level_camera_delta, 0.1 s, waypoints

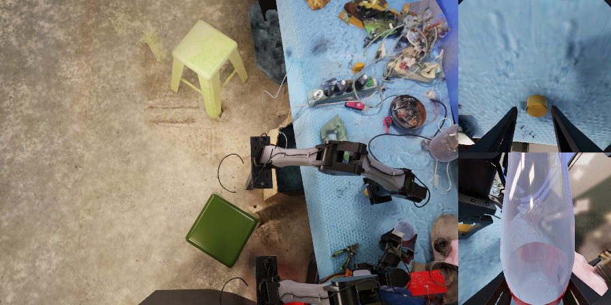R 618 1198 -17, 60 8 79, 68 -56 -47, 60. L 534 1272 139, -3 100 2, 21 2 -98, 55. Camera 1290, 0 97 22, 100 0 0

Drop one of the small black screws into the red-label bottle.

R500501500501499499493 L474450493498518494501
